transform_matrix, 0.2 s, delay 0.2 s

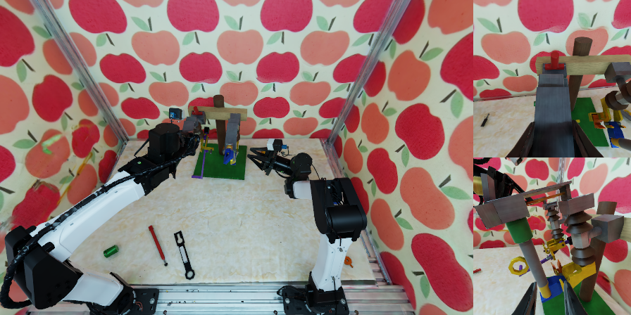R 436 -114 236, 35 92 15, 93 -37 8, 29. L 441 116 333, 95 -8 -30, -9 -100 -3, 38. Camera -59 -56 798, 65 0 -76, 0 -100 0
right matrix: -0.126 0.928 0.351 0.436 -0.113 -0.365 0.924 -0.114 0.986 0.076 0.151 0.236; gripper: 0.029
left matrix: 0.293 -0.094 0.952 0.441 -0.055 -0.995 -0.081 0.116 0.955 -0.029 -0.296 0.333; gripper: 0.038

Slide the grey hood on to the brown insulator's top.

right matrix: -0.125 0.928 0.351 0.436 -0.113 -0.365 0.924 -0.114 0.986 0.076 0.151 0.236
left matrix: 0.289 -0.064 0.955 0.441 -0.058 -0.997 -0.050 0.112 0.956 -0.041 -0.292 0.332; gripper: 0.000
